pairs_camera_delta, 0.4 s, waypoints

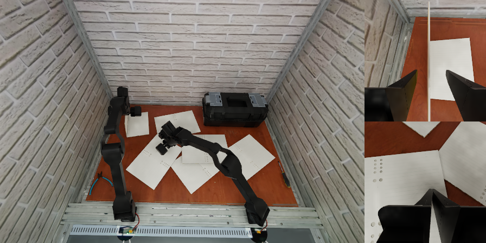R -99 131 975, -43 22 88, 65 -60 47, 0. L -360 -47 1000, -25 18 95, 97 -2 26, 48. Camera 890, 1 -63 -78

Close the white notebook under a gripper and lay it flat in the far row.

R: position x=+0 y=+0 z=+0 | L: position x=+21 y=-8 z=-2 rotation rx=+0.5 ry=+0.5 rz=-0.3 grip=-1
